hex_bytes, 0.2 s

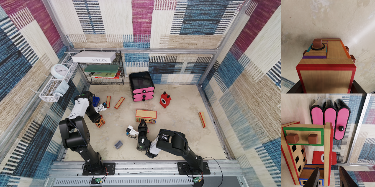R 25 821 388, 8 1 100, -3 -100 1, 35. L -332 819 413, 1 100 -1, 69 -1 -72, 63. Camera 911, 1 78 63, 100 -1 0

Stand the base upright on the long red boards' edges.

7FE8007FF8008008009BF800800800800800800BEE
